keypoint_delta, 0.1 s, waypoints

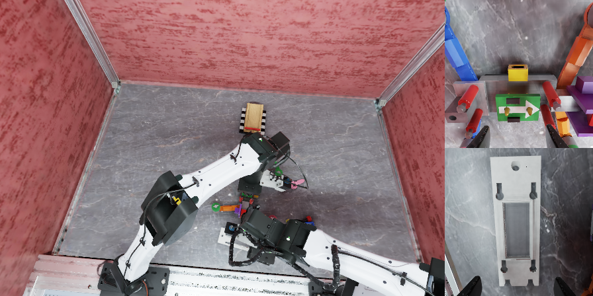R 103 776 91, -23 97 8, 28 -1 96, 61. L 92 745 258, 1 100 -2, -20 -2 -98, 49. Camera 827, 1 88 47, 100 -1 0

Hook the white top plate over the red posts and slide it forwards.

R492500506492497494491498504 L500489500502501508501498499
